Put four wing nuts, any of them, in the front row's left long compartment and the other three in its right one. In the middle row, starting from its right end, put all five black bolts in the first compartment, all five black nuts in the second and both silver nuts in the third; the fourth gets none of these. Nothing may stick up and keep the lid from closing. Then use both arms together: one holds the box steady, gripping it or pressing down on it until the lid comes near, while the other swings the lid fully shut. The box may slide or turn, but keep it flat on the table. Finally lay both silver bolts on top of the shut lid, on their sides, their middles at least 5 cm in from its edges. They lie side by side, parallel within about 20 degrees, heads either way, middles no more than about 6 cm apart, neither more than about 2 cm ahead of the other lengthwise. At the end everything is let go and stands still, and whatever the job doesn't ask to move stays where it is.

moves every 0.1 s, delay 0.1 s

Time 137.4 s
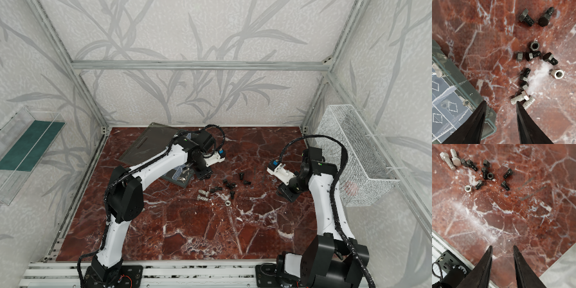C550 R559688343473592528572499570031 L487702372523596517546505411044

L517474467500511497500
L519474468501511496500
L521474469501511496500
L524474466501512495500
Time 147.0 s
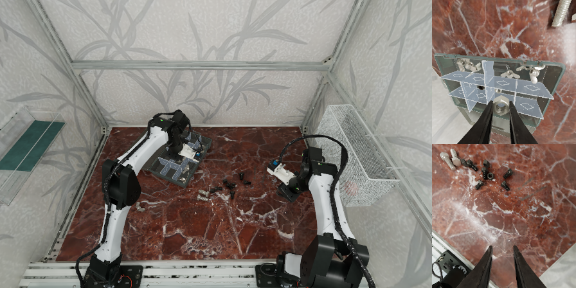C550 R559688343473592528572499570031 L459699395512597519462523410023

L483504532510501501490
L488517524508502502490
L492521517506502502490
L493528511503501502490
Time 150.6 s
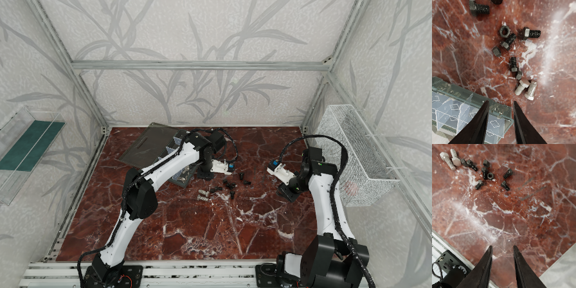C550 R559688343473592528572499570031 L492701369510599511496512401035

L526493488503491494500
L520492492503492495500
L514499496503493496500
L506507502502493497500
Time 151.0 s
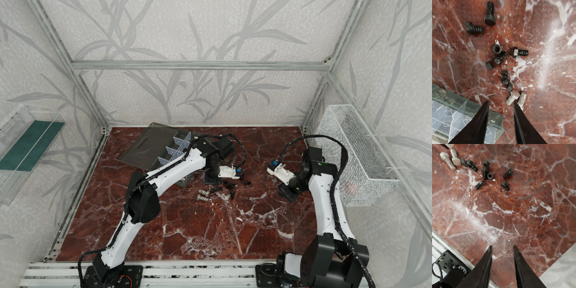C550 R559688343473592528572499570031 L499702364513598513500513401035

L502512504501493498500
L502509504501493498500
L503505505501494498500
L502506505501495499500
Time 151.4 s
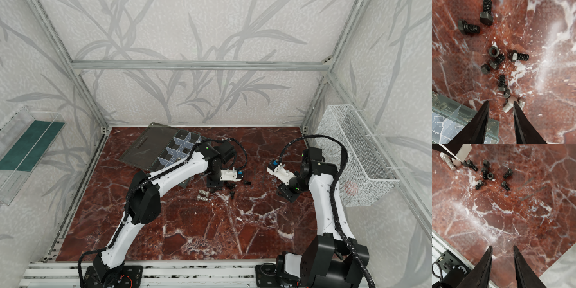C550 R559688343473592528572499570031 L500707364513598512504512401035

L501507504501496499500
L500508503501496499500
L500507503500497500500
L500505504501497499500
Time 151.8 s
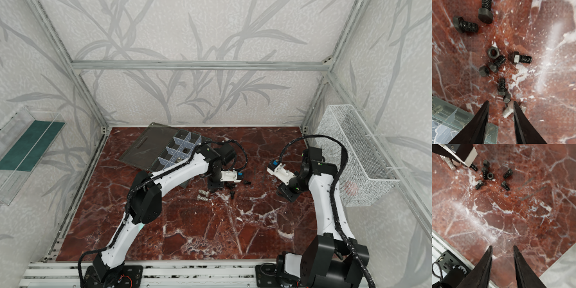C550 R559688343473592528572499570031 L500711364512599512505511401035

L501503504501497499500
L501500504501497499500
L500498503501497499500
L500498503501497499500
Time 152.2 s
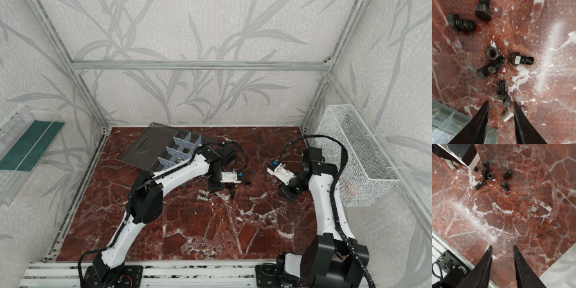C550 R559688343473592528572499570031 L500713365512599512505511401035

L500497503501497499500
L499497502501497499500
L499497502501497499500
L499497502501497499500
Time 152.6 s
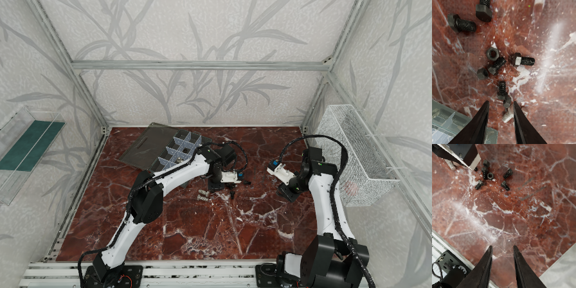C550 R559688343473592528572499570031 L500713365512599512505511401035

L499496502501497499500
L499495502501497499500
L498495502501497500500
L499495502
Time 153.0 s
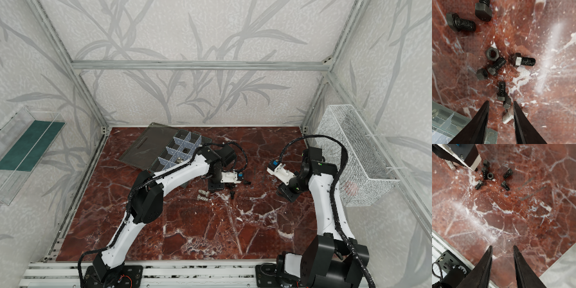C550 R559688343473592528572499570031 L500713365513598512506511401036

L499495502
L501499502
L503504503
L504509504
L505513504
L504509504
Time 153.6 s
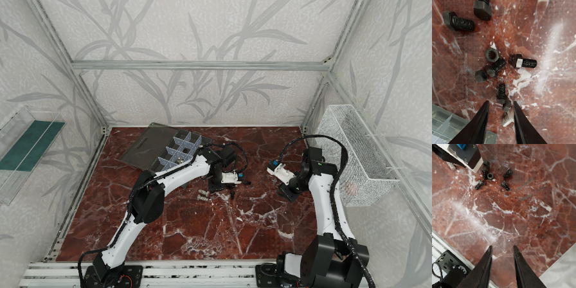C550 R559688343473592528572499570031 L501716365512599512506511401036

L503507504
L502507504
L501509504
L500507502
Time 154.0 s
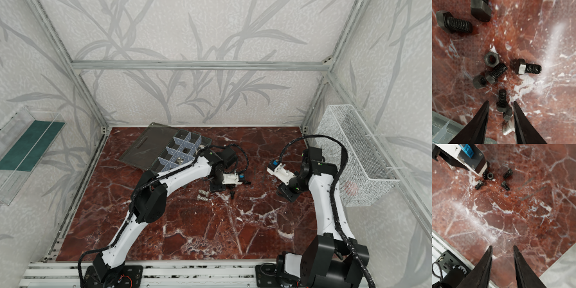C550 R559688343473592528572499570031 L502718366513598512506511401036

L500508502
L500507503
L501508503
L500508502
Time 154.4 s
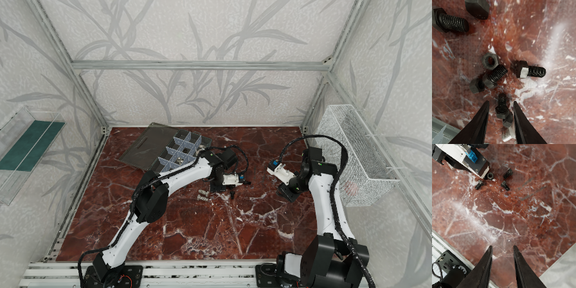C550 R559688343473592528572499570031 L502720366513598512506511401036

L499506502
L499503502
L499500502
hold
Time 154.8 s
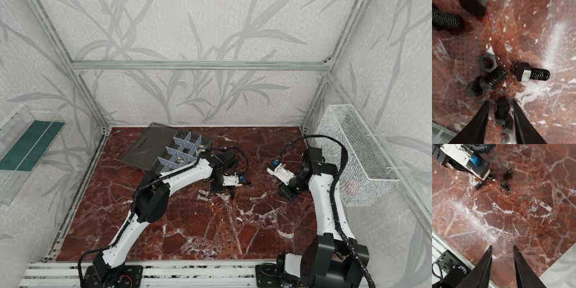C550 R559688343473592528572499570031 L502722366513598512506511401036

hold
hold
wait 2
L499500501501499500464
L499500501501499500464
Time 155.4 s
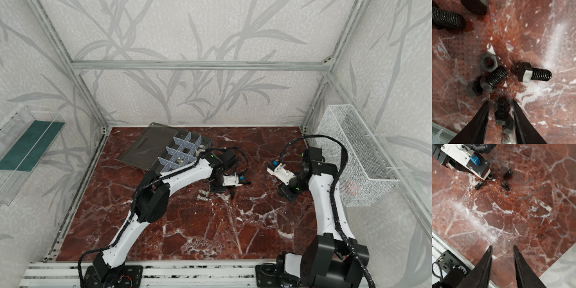C550 R559688343473592528572499570031 L502722366513598513507512401018

L499500500500500500483
L499498499500500501488
L498498499500500501488
L498498499500500501488
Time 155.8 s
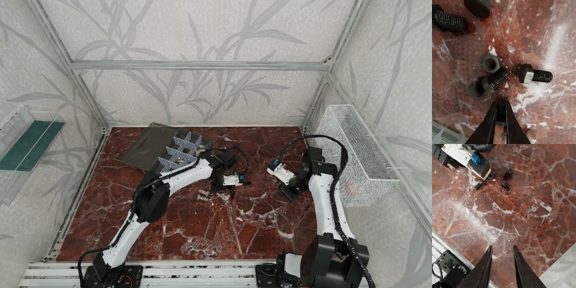C550 R559688343473592528572499570031 L503722367513598514508513401013

L498498499
L498499499
L498499499
L499499499
L499499499
L499498499
L499498499
L499498499
L495486496498497500490
L492474492497494500490
L492452491498493497490
L495430492501492492490
L499409507507492484490
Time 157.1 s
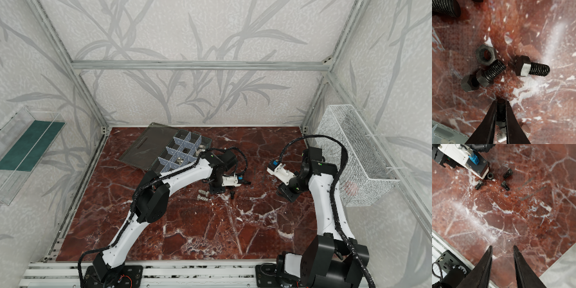C550 R559688343473592528572499570031 L499719364509599510513509401013

L503419510508494484490
L503419520510494481490
L495441530508494483490
L488456540507493485490
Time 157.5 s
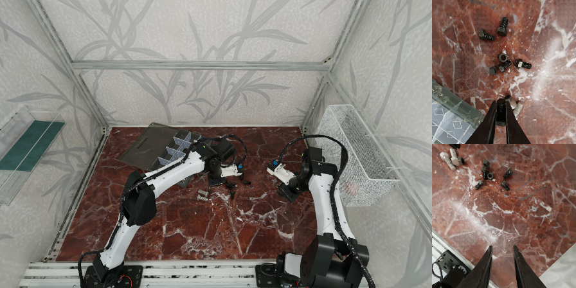C550 R559688343473592528572499570031 L500701367521596518519514403013

L486460548509493484490
L493461541510495485490
L494464540511496485490
L493465540511497485490
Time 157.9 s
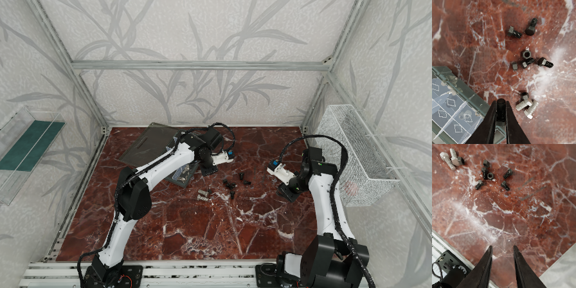C550 R559688343473592528572499570031 L493699379525594523531514406013

L489466544511496484490
L490469537510497486490
L488471538509496487490
L488473538509496487490
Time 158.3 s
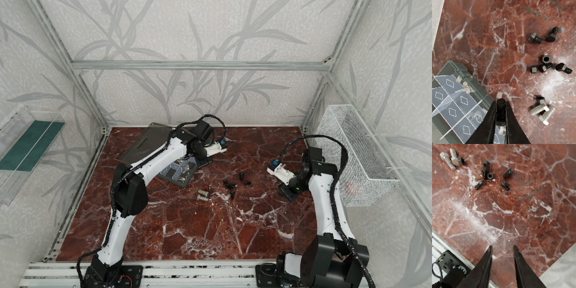C550 R559688343473592528572499570031 L487697389531591528539515409013

L487473543510495486490
L491474536509497487490
L490477539509496487490
L490480541508495487490
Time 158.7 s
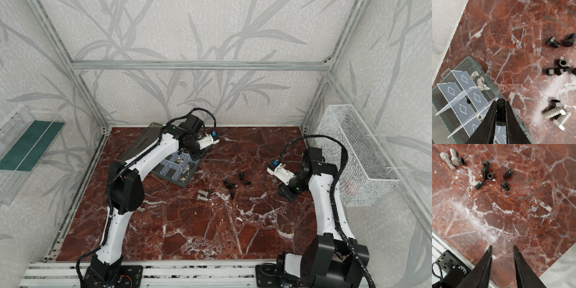C550 R559688343473592528572499570031 L481695398535587534546515412013

L488482547508493486490
L491483539507494488490
L489482540508494488490
L490480542509495488490
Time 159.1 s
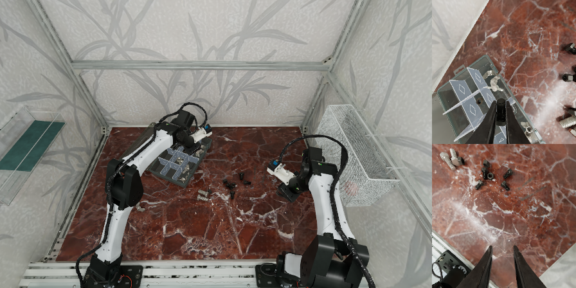C550 R559688343473592528572499570031 L475696407538585538554513417013

L488478549510495487490
L490479542510496489490
L490481543510495489490
L492482545512495489490
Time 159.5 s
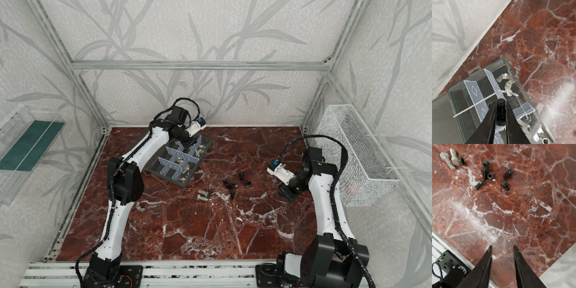C550 R559688343473592528572499570031 L470696418540581543560512421013

L494481552514495487490
L494481544513496489490
L495492540511496490490
L499501535510496491490
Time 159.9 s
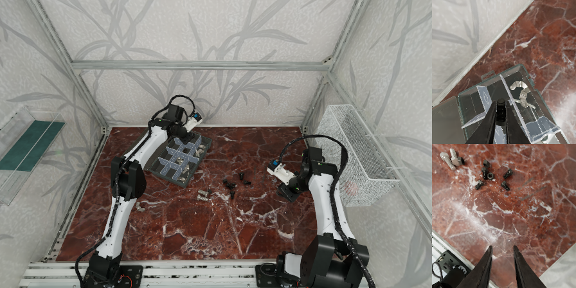C550 R559688343473592528572499570031 L467699428542576549566512426013

L504499530510498491490
L506505525509499493490
L507508521508499494490
L507507520508500495490
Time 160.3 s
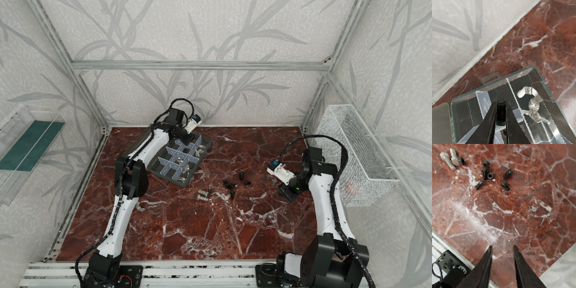C550 R559688343473592528572499570031 L468707432543574552568511428013

L507509518506500496490
L505502515506500496514
L504492514507500496506
L502491510505501497500
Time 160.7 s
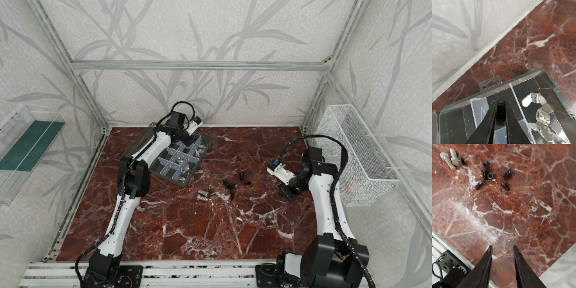C550 R559688343473592528572499570031 L469711435543573553569511429022

L501493509504501498500
L501492509505501497500
L501492508505501498500
L501492507504501498500
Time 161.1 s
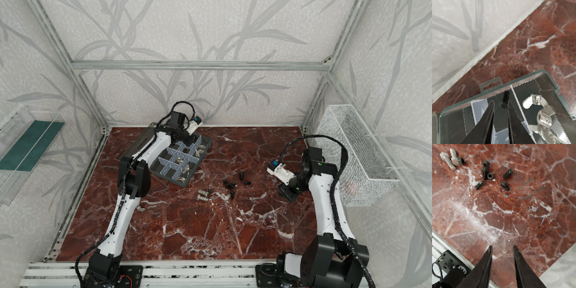C550 R559688343473592528572499570031 L469711435543572554569511429019

L496483502501497499500
L491475498497493501500
L499453492499489500506
L509432487502487498506
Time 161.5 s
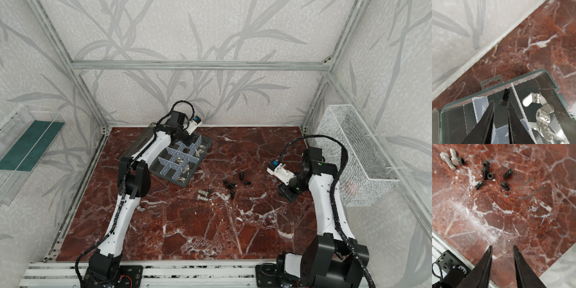C550 R559688343473592528572499570031 L467709435540575553573510432021

L518439475502488497511
L522439467503490497508
L520442465504490496505
L512449480507491496500
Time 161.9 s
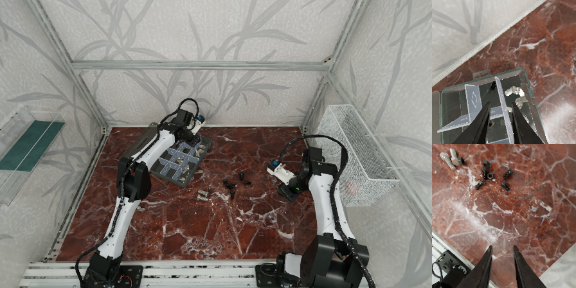C550 R559688343473592528572499570031 L474702422533579551578507438031

L509460482506490496506
L510468480505490496506
L512471472503490497500
L513466479505492496500
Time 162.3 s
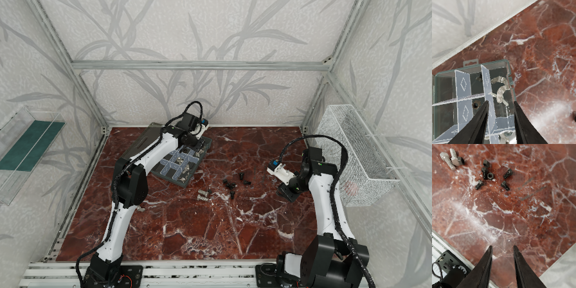C550 R559688343473592528572499570031 L477702411528583549583505444037

L516463478505492495500
L513465476504490496500
L511470470502489497500
L509472475502491498500
